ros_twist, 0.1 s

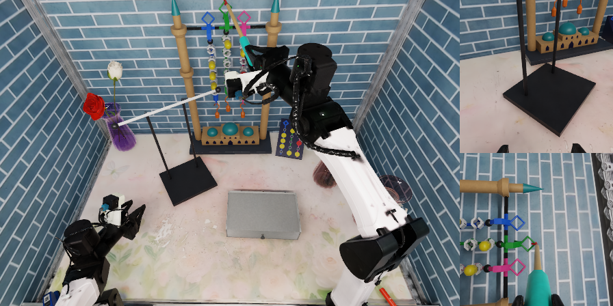R 468 -75 557, 81 57 13, -14 -2 99, 20. L 284 282 158, 91 -35 -22, -36 -93 0, 44. Camera -89 -39 847, 65 3 -76, 1 -100 -3

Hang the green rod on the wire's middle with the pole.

right_twist: {linear: {x: -0.008, y: -0.004, z: -0.020}, angular: {x: -0.02, y: 0.07, z: -0.02}}
right_gripper: {position: 0.000}
left_twist: {linear: {x: 0.000, y: 0.000, z: 0.000}, angular: {x: 0.00, y: 0.00, z: 0.00}}
left_gripper: {position: 0.045}
